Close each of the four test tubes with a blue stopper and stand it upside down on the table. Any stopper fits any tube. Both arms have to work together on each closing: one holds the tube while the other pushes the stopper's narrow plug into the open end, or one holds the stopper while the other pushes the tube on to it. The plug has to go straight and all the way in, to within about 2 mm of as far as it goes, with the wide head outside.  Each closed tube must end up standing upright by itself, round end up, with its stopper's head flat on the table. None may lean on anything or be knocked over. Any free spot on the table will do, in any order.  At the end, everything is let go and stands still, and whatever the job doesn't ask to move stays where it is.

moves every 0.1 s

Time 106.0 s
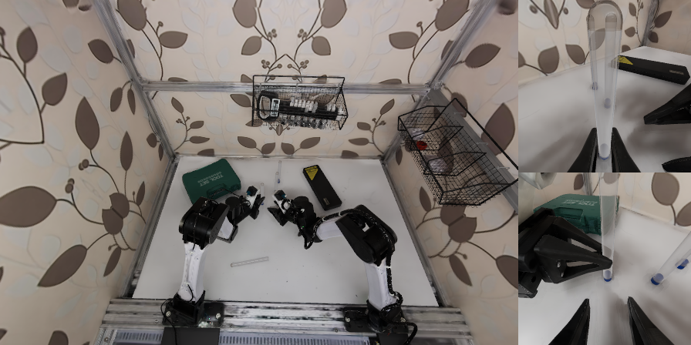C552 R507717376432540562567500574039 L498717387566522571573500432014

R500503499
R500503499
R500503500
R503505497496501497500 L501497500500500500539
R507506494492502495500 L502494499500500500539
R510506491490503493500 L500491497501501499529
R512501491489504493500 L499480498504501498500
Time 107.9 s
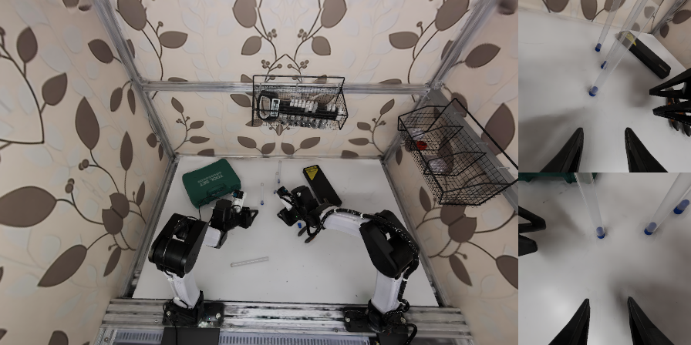C552 R517718368452576544574509566039 L488717369563548561578460451044

R520496492488506490500 L502495476474493488500
R521496492488506490500 L503495475474492488500
R521496491487506490500 L504495475474491489500
R520496491488506490500 L505496474474491490500
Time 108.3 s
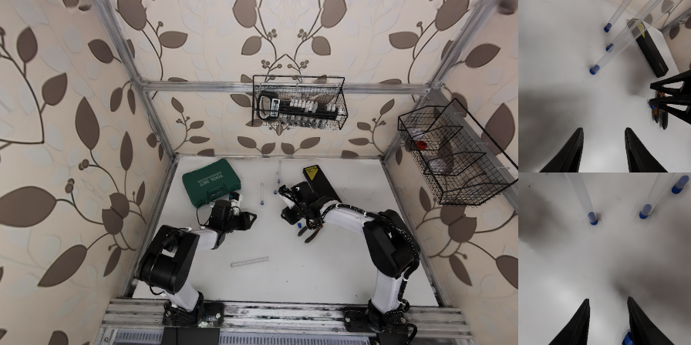C552 R521717366460584536577509563039 L486717361561558553578445472044

R521498491487507490500 L505497474474490491500
R521501489487506489500 L505496476474488492500
R522503489486506489500 L505494477475487493500
R522505489486506488500 L506492479476486493500
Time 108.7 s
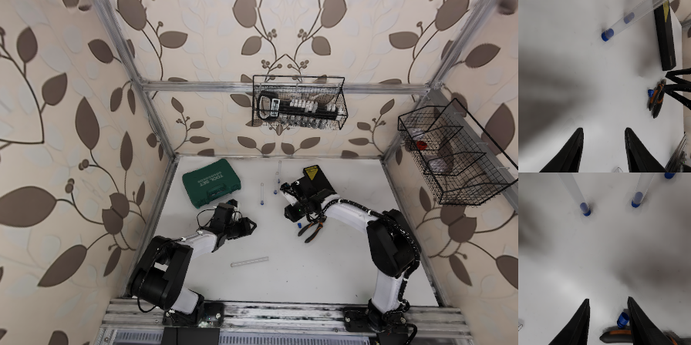C552 R525715365466589530579510560039 L486719350558570541578438496044

R522509488485506488500 L507489481478485494500
R522514487484506487500 L507489482478484494500
R523516486483506486500 L507490482478483495500
R523515486483506486500 L507490483478482496500
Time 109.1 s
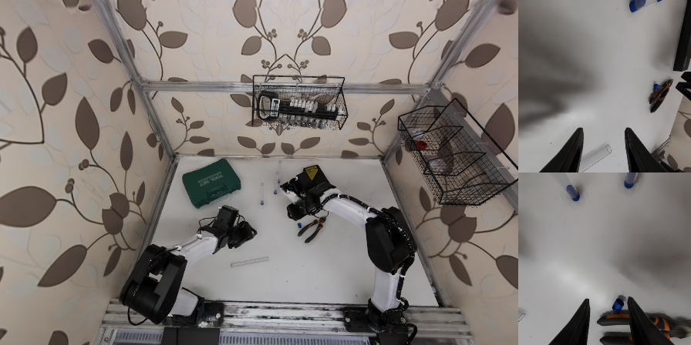C552 R529714364475595520582509556039 L487719340553580529576440525044

R523513486484505486500 L508491483479482498500
R523512486484505486500 L508491484480481498500
R522513486484505486500 L508491484480480499500
R522513485484505486500 L507492484480479500500
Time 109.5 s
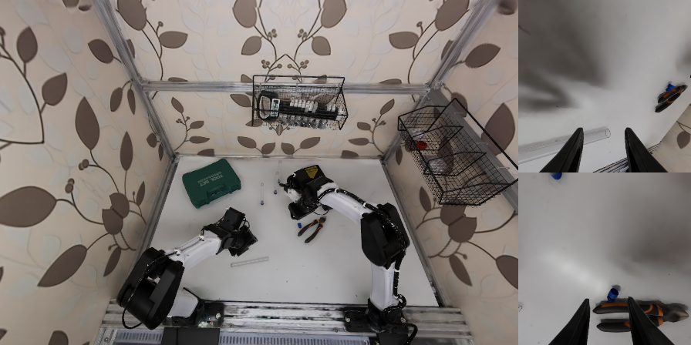C552 R532715363483598512584508553039 L488720332547586519573450546044

R522513485484505486500 L508492486481479501500
R521512485483505486500 L508493486481478502500
R520512486483505486500 L508495487481477503500
R520512485483505485500 L508497488481477504500
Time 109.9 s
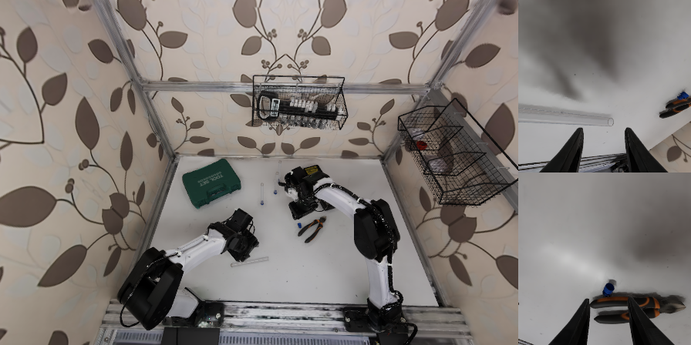C552 R535717363491600501586507550039 L489719325539592508564467569044

R520513484483504485500 L508501489481476506500
R519512485483504485500 L508502490482476507500
R517510486486504487500 L507500495487481505500
R516510487486504487500 L506500497488482505500
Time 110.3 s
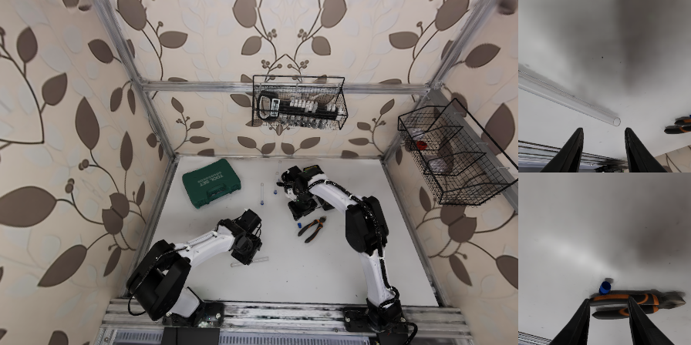C552 R536719362499600492588505548039 L490720321530595500553483583044

R516510486486503487500 L506500498488482506500
R514509488487503488500 L508500499489484505500
R515511487488503489500 L508502499491486504500
R515510486490502490500 L506503499493487504500
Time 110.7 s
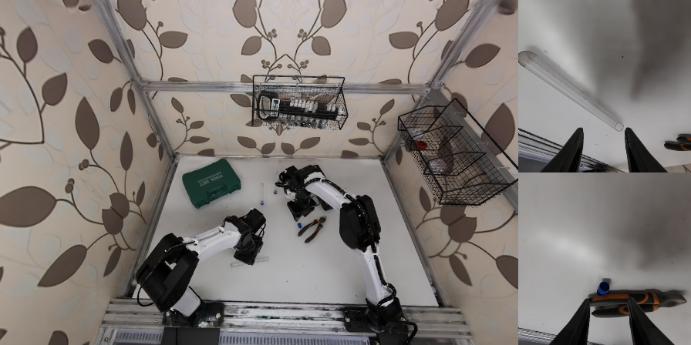C552 R537721362504599485588504547039 L491722320524597494543495590044

R514510487491502491500 L506505500494488503500
R513510489492502492500 L507503501495490502500
R512509490493502492500 L508501503497493501500
R511507490493502493500 L508498504498495500500
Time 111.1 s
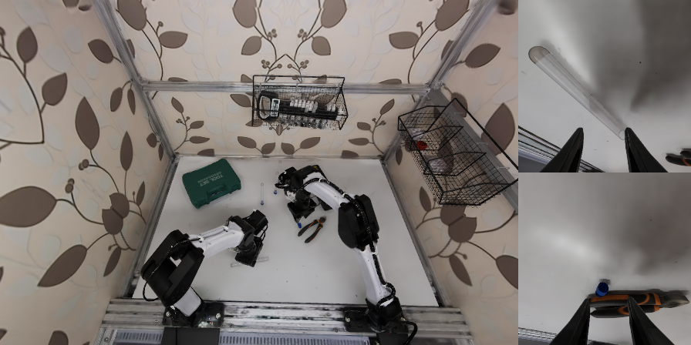C552 R537722361505598483589503546039 L491724319520598491537501593044

R511506490494502493500 L508497505499496499500
R511505490494502493500 L507497505499496498500
R511506490494502493500 L507497505499497498500
R510505491495501494500 L507498504499498498500
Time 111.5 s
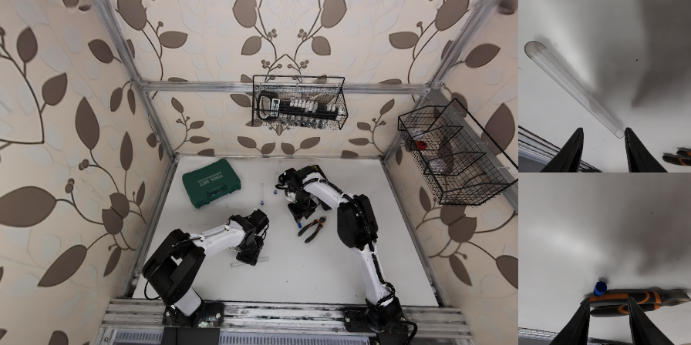C552 R539723360508598481589502545039 L492723320520598491536501593044

R507503494496501496500 L505499502
R504500496498501498500 L503500500
R502499498
hold
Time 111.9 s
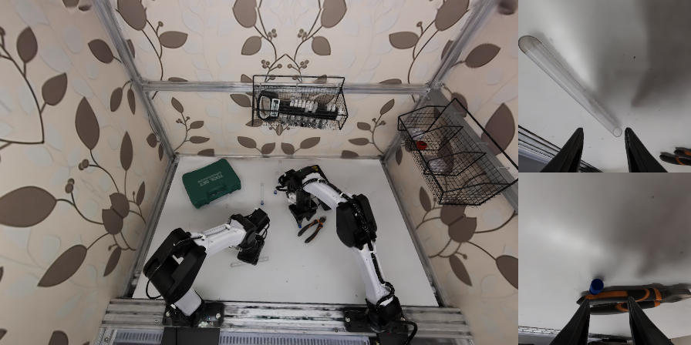C552 R540724359511597478590500544039 L492723320521597491535501594044

hold
hold
hold
R496499499500497500500
R493498497500495500500
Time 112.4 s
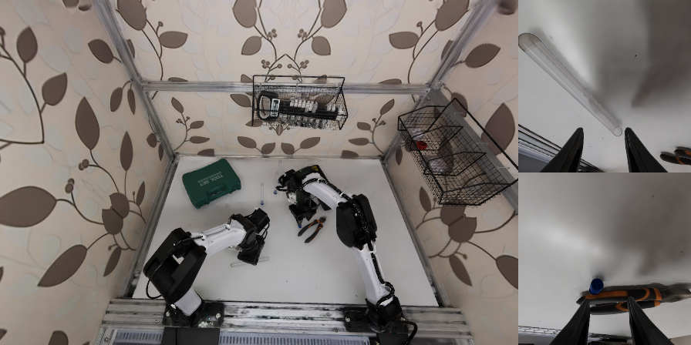C552 R540723359511597478590500544039 L493723320521597491535501594044

R491497497500493500500
R492497497500494500500
R490499496500492501500
R490502495500492500500
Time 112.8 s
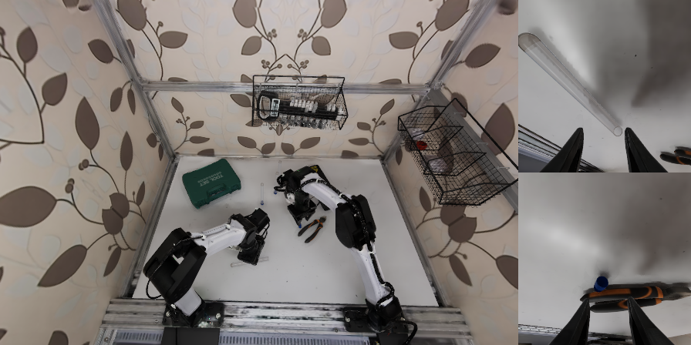C552 R539723359511597479589500546039 L493723320521597491535501594044

R490503495500491500500
R492503497500493500500
R494503498499494501500
R497503499499496501500
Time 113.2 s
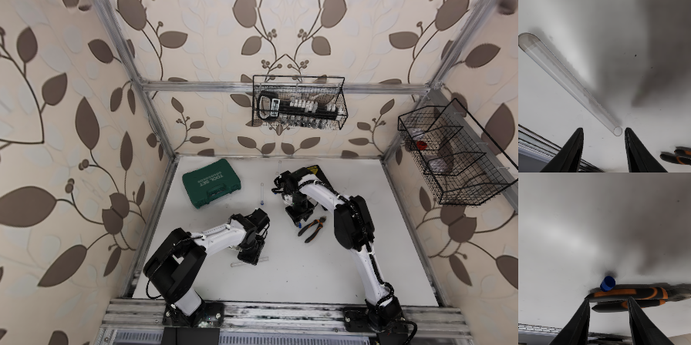C552 R537723357513597479586500551039 L493723320521597491535501594044

R497503500500496501500
R497502500500497500500
R497502500500497500500
R497502500
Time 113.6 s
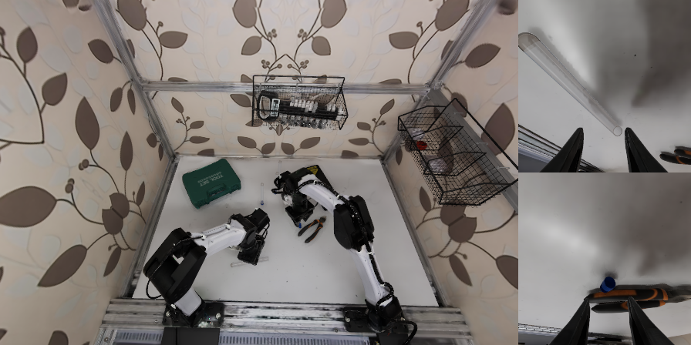C552 R537723357513597479586500552039 L493723320521597491535501594044

R497501500
R498500500
hold
hold
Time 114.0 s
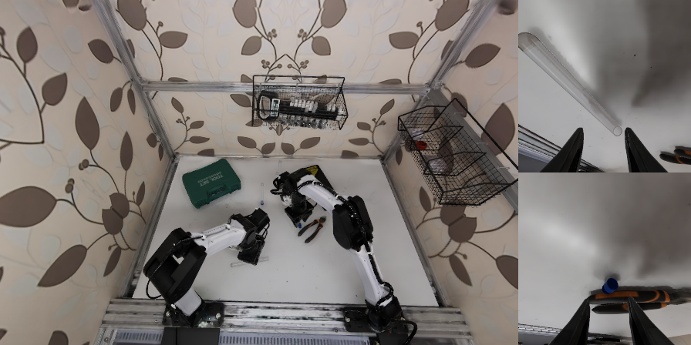C552 R536723357513597479585500553039 L493723320522597491535501594044

hold
R499507501500508501500 L498501499500498501500
R498513501500514501500 L497502498500496500500
R499513500500514501500 L496502498500496500500
R500517498499511500500 L495505497500494501500
R500518497498508501500 L493508495500494501500
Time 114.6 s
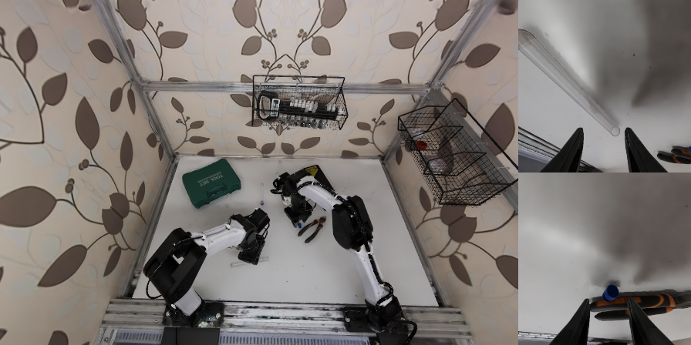C552 R536726358512597480588498547039 L493724320522597492532501595044

R499515498498506501500 L493508494500494501500
R500511498498505501500 L494508496500495501500
R500508498498505501500 L496507498501497500500
R500505498499504501500 L496509498
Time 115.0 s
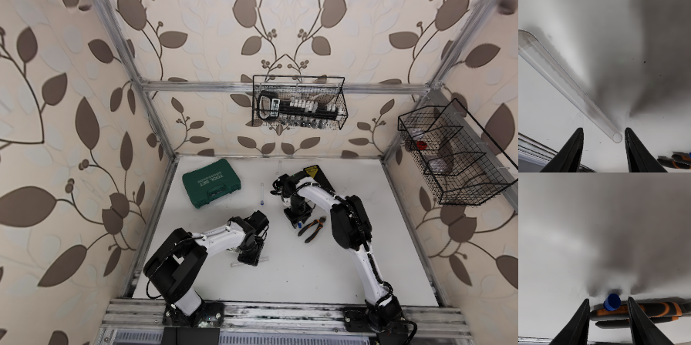C552 R536728358512597480589498546039 L493726320523597492530501596044

R500505497498504501500 L495509497
R501505497498504501500 L496510497
R501504497498504501500 L496511497
R501503498499503500500 L495510496
